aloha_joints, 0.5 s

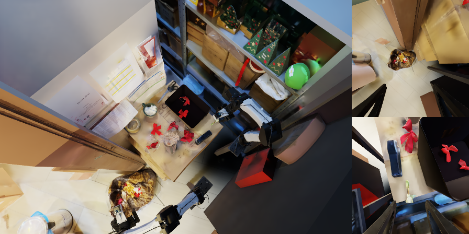R joints -20 78 52 -66 -34 -93, 227 -209 112, 18 54 -82, 95 -30 1, 57. L joints 68 129 119 -81 30 91, 238 600 120, 46 -20 -87, -39 -92 1, 95. Camera 189 235 1351, 19 -20 -96, -72 -69 0
[1.192, 2.246, 2.070, -1.416, 0.521, 1.589, 1.00, -0.346, 1.355, 0.907, -1.145, -0.601, -1.620, 0.60]

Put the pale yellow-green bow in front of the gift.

[1.192, 2.246, 2.070, -1.416, 0.521, 1.589, 1.00, -0.350, 1.385, 0.889, -1.117, -0.603, -1.628, 0.57]
